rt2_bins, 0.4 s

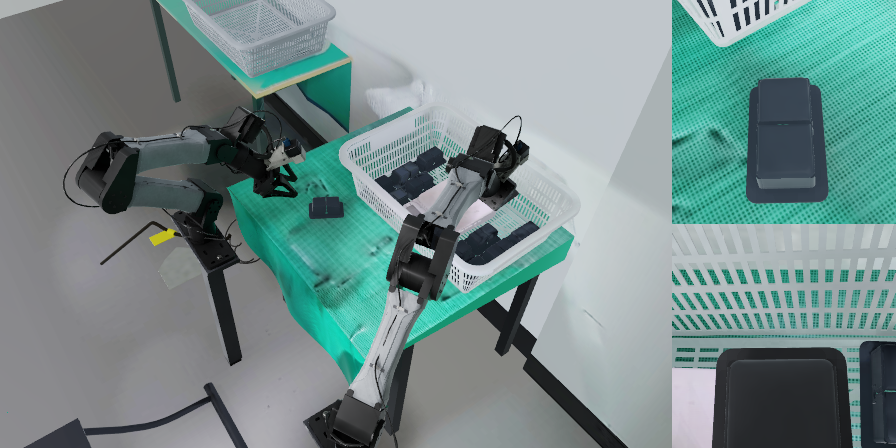R 578 -32 139, 67 14 -73, 10 -99 -10, 34. L 225 276 92, 66 -37 -66, -51 -86 -3, 49. Camera -263 -656 1124, 37 56 -74, 84 -55 0

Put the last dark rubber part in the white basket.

0 132 126 121 128 129 128 172 129 128 124 127 132 132 120
